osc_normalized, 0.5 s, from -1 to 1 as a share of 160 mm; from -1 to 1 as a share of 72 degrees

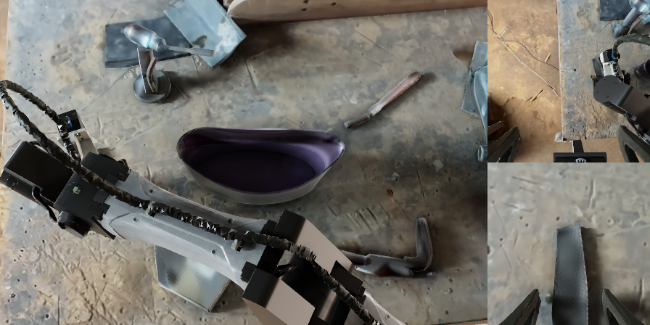R 350 204 17, 48 12 -87, 28 -96 1, 61. L 278 330 298, 45 0 -89, 0 -100 0, 93. Camera 2 1 859, 40 -1 -92, -7 -100 -2

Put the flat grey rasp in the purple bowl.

[0.000, 0.000, -0.050, 0.000, 0.000, 0.000, -0.29, 0.000, 0.000, 0.000, 0.000, 0.000, 0.000, -1.00]
